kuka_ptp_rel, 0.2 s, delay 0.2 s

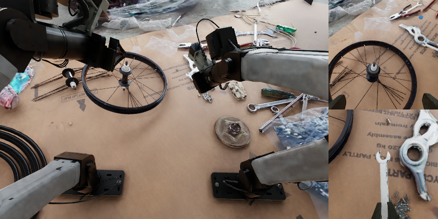R joints 19 82 47 -22 -4 -12, 326 -106 83, 49 24 -84, 51 -86 5, 9. L joints -5 55 62 -49 15 13, 275 160 264, 69 -32 -65, -42 -91 -1, 91. Camera -83 5 549, 53 2 -85, 2 -100 -1

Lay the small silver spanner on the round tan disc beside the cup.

R: PTP_REL {A1 5.95, A2 -9.76, A3 -5.05, A4 -7.80, A5 8.26, A6 13.32}
R: GRIP(1.1)
L: GRIP(92.2)
